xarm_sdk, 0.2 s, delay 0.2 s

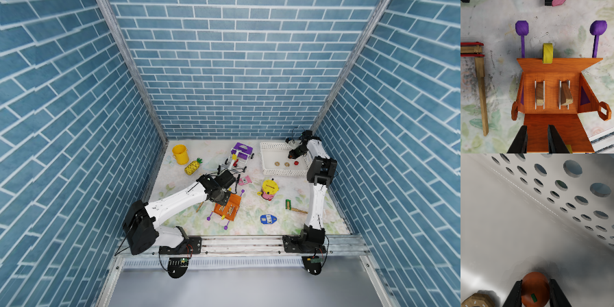R 557 -384 29, 32 20 -93, 54 -84 0, 29. L 191 109 128, 27 -13 -96, -44 -90 0, 22. Camera -138 74 864, 65 -1 -76, -1 -100 1
right.set_servo_cartesian([557.3, -383.8, 29.4, 179.8, -22.1, 32.7])
right.set_gripper_position(263)
left.set_servo_cartesian([191.3, 109.1, 127.9, 180.0, -17.2, -25.8])
left.set_gripper_position(203)

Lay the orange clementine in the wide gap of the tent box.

right.set_servo_cartesian([534.6, -359.1, 92.2, 179.0, -21.9, 33.6])
right.set_gripper_position(204)
left.set_servo_cartesian([232.4, 152.7, 156.3, 180.8, -12.0, -26.5])
left.set_gripper_position(301)
